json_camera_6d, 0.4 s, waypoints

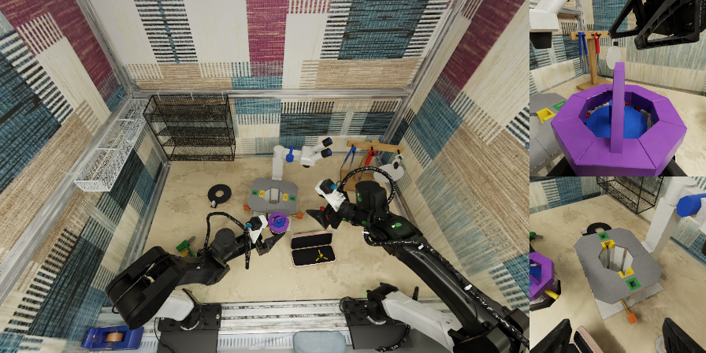R 168 88 725, -67 -13 73, 60 -67 43, 75. L 38 175 754, 89 -35 28, 45 69 -57, 56. Camera 884, -1 -63 -77
{"right": {"position": [0.168, 0.088, 0.725], "rotation": [-0.434, -0.727, -0.532, 0.602, -0.673, 0.429], "gripper": 0.075}, "left": {"position": [0.038, 0.175, 0.754], "rotation": [-0.003, -0.634, -0.773, 0.452, 0.689, -0.567], "gripper": 0.056}}

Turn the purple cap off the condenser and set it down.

{"right": {"position": [0.130, 0.120, 0.702], "rotation": [-0.510, -0.698, -0.503, 0.472, -0.715, 0.516], "gripper": 0.081}, "left": {"position": [0.038, 0.175, 0.754], "rotation": [-0.004, -0.634, -0.773, 0.454, 0.688, -0.566], "gripper": 0.050}}
